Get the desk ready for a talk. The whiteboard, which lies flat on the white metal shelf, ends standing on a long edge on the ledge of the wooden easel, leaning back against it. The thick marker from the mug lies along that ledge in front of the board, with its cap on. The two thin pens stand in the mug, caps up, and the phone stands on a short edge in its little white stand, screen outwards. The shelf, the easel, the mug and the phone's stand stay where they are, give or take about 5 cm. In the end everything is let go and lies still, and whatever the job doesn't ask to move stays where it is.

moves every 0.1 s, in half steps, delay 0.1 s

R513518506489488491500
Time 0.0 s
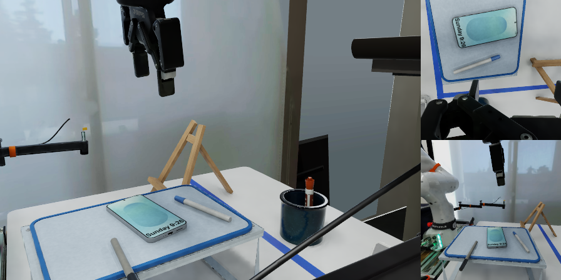C514 R479513376501596527449477583087e359441342

R528538513480474484500
R539560521464452474500
R543576527455436469500
R537582527448422469500
R531582525447416470500
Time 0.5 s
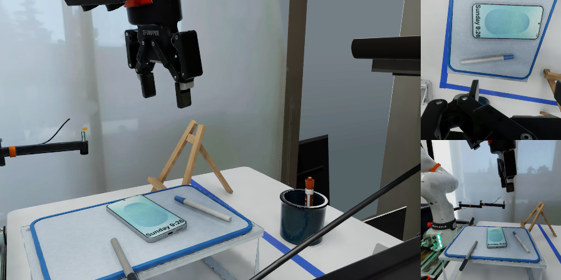C514 R484521379508599512430498571087e362440343

R522580520445410473500
R515578517444408478500
R504576511440410485500
R499574507438410488500
R492570501432416492500
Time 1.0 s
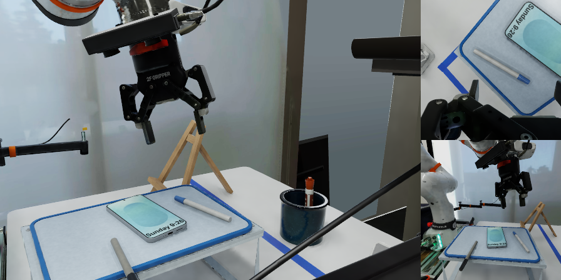C514 R486538382525595480405528512087e367437347

R486570499428420493500
R476564488421426496500
R471560479417432497500
R465552467414442498500
R458544456414452495500
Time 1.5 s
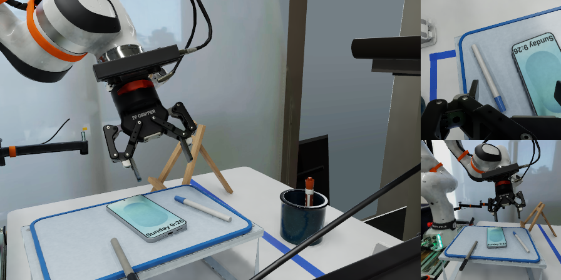C514 R481551381544576453414520453087e371434354

R461532456428464496500
R465524457444474499500
R483510471466486498500
R494498482483494496500
R503492493492498494500
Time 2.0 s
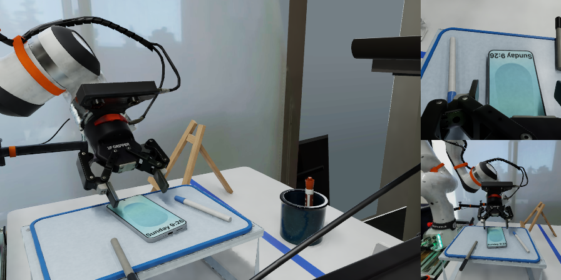C514 R474557374553559438424499435087e375433361

R507490495497500495500
R505490497497500495500
R505490497497500495500
R504492498
R503494500
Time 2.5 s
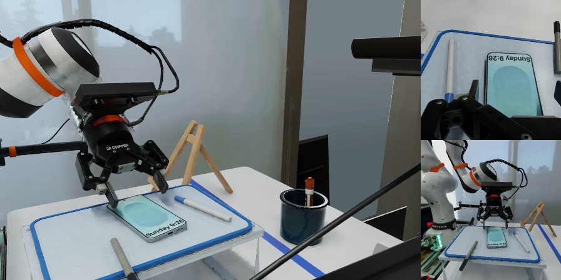C514 R474556374554557438425499434087e375433361

hold
hold
hold
hold
R504512501
R509522505501500498500
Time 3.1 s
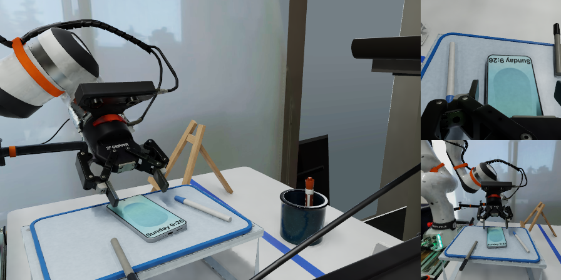C514 R474556374554556437425500434087e376433361

R506534505
R503544505
R502546504
R503546505503502505500
R503536505503502505500
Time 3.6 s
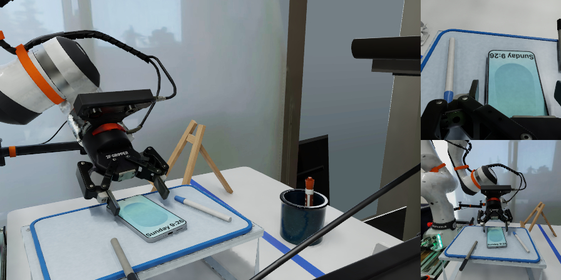C514 R474560373556554437425501434087e380432364

R505526507503502505500
R501516506503502505460
R497508503503500505460
R496506502505500504460
R496506502505500504460
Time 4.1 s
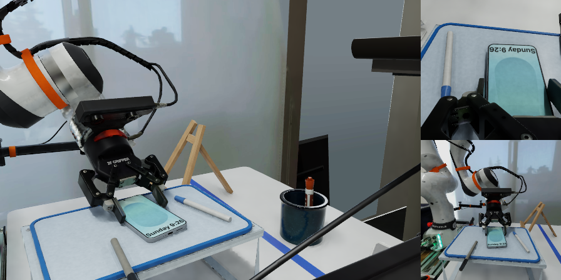C514 R474562374555554437425500434072e384432366

R496506502505502504460
R496506502505502504460
R497486500506502505460
R498468499508504506490
R524444499517508504490
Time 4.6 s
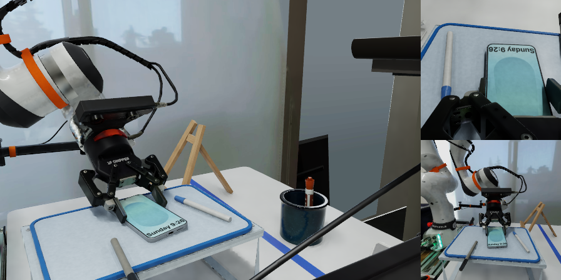C514 R474562374555555437424501435070e383432366

R554422500527510499490
R595410497543520491490
R622408495554528487490
R644418493565538483490
R658430492573546482490
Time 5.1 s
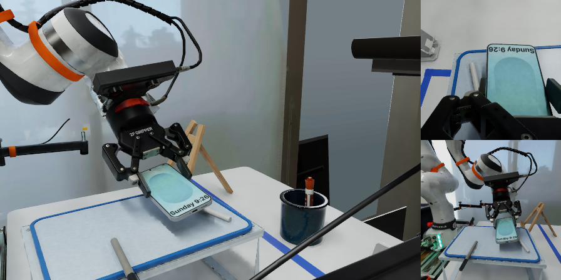C514 R487549374551566444417519447070e376433360

R666448492577554485490
R671464492577558487490
R677488494576562492490
R682506498575564496490
R684526494572568504490
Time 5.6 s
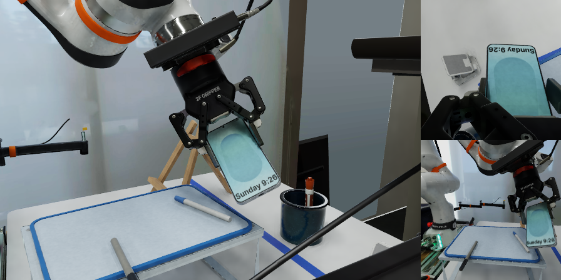C514 R514538372543584467410544496070e387432360

R688540493569570507490
R688556493562568512490
R689570495560568515490
R682588498555564518490
R676600495551562523490
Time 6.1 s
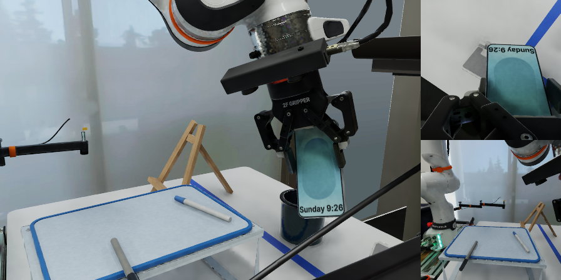C514 R543544370529596493422527557070e416436366

R657610493542552524490
R643614495536544522490
R609600495523528516490
R579584497514516511490
R550550502507508508490
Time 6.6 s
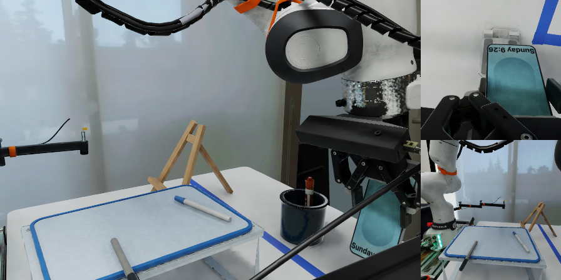C514 R566563367519598509443503582070e444450370

R529522508503504505490
R517504511
R510496510
R507498508
R503500505
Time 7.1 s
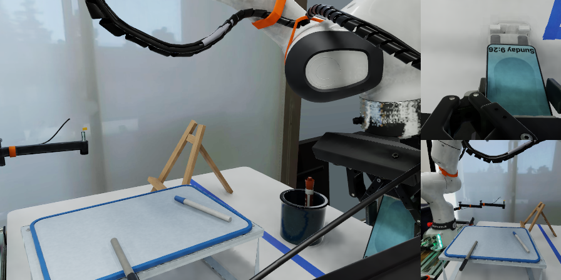C514 R570567367518598510445502583070e450456371

R503504505
R503506503
R503506500
R501504498
hold
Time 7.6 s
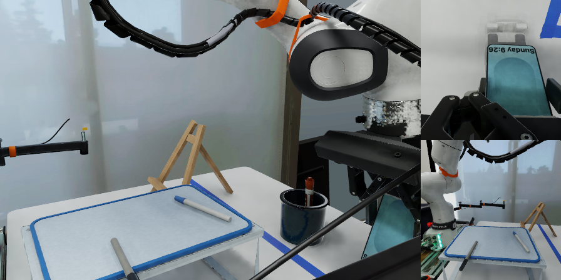C514 R571568368516598511445500584070e451457371

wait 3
R506508499
R511520499501498498490
R509532495500498500490
R508542493499498502490
R502542491496496502490
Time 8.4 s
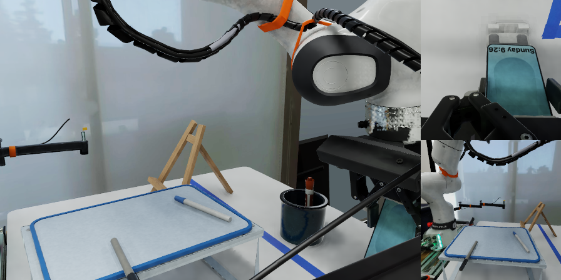C514 R571571367515598511446499584070e452458371

R498538490494496501490
R496530489493498502490
R497524487491498505490
R499520489491498505490
R500518487491498505490
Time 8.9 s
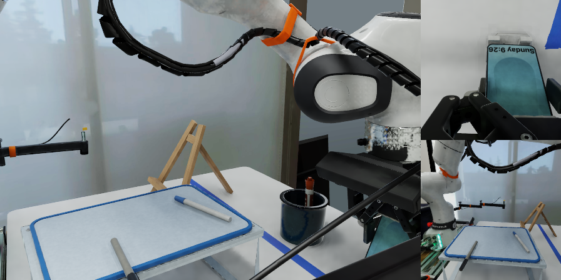C514 R570577366512599510446498584070e454461371

R500512490492498504490
R499508492492498504490
R497506495494498501490
R494506498497498497490
R493506497
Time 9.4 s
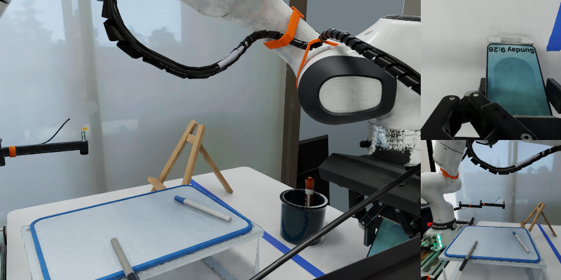C514 R570577366511599509445498584070e455462371

R493506497
R494506498
R493506497
R493506497
R494506498
R493504497
R491504498
R490504497
R490504497
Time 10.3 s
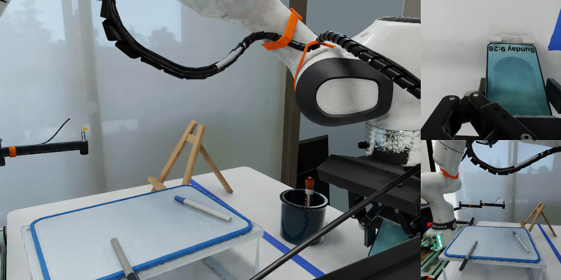C514 R570577366513599509446499584070e455461371

R493504497
R493502497
R493502497
R493502497
R494502498
R495502496
R497502497
R497502497
R497502497500500503517
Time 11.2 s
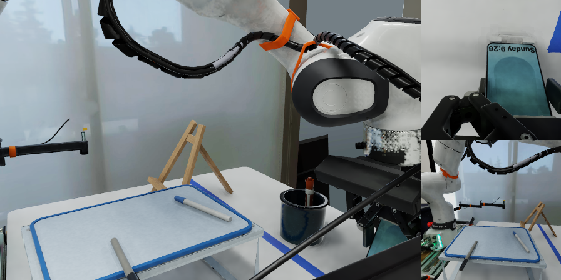C514 R570577366513599508445500583070e454461371

R497502497500500503517
R495486496499500504517
R498466496496502505511
R496434505496496502500
R487410516495492496500
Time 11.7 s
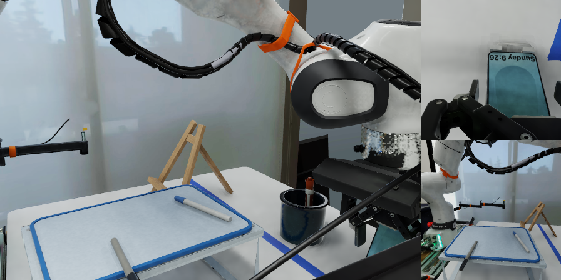C514 R567577364510599506444501583087e452459371

R466388529490476490500
R443378536484462485500
R408378544475442480495
R384382548469428478495
R363396552464418478486
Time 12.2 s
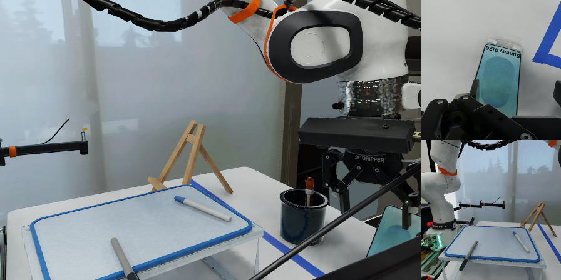C514 R560562368516599497427513567084e441449372

R353406551459412480490
R350420549457410483480
R351428547454410486488
R354438544451412491478
R358442542447414496488
